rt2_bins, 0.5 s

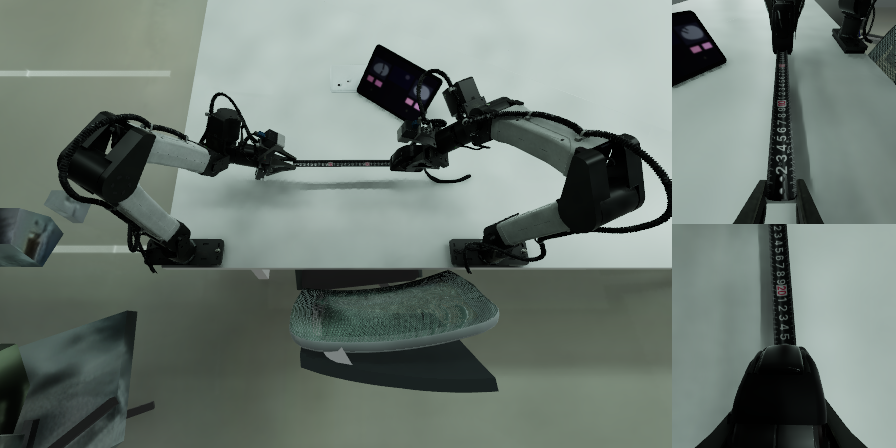R 229 -192 110, 1 63 -78, 100 -4 -2, 43. L 227 120 88, 0 -94 -35, -100 0 0, 21. Camera -205 2 856, 32 0 -95, 0 -100 0

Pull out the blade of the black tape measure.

0 128 127 128 128 127 127 255 128 128 127 128 129 128 213
